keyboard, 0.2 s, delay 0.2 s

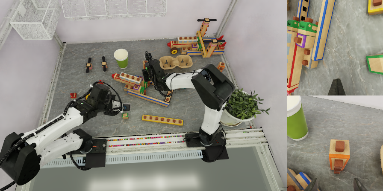R 11 751 573, -27 55 79, 94 -2 34, 49. L -138 751 352, 49 75 43, -7 53 -84, 0. Camera 844, -2 88 47, 100 2 0

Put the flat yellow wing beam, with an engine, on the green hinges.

R> f1
